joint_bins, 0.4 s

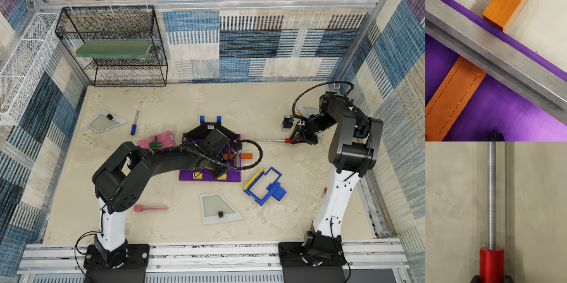R joints -14 130 97 -62 -30 -103, 416 -319 26, 2 50 -87, 100 -5 0, 16. L joints -46 116 71 -17 6 13, 309 -41 22, 24 -41 -88, -86 -50 0, 0. Camera -102 -11 898, 51 1 -86, -1 -100 -2

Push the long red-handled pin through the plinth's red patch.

132 127 125 132 126 131 0 128 128 128 128 128 128 0
